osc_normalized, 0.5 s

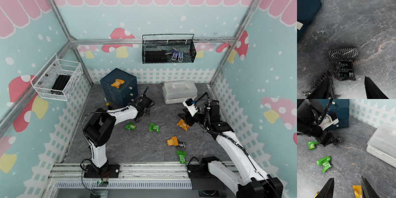R 278 -173 214, 61 62 -49, 71 -71 -1, 44. L 390 69 64, 58 -5 -82, -10 -100 -1, 58. Camera -136 30 859, 63 0 -78, 0 -100 0

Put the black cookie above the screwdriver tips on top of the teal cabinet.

[0.000, 0.000, 0.000, 0.000, 0.000, 0.000, 0.04, 0.060, -0.021, -0.196, 0.002, -0.006, 0.012, -0.25]
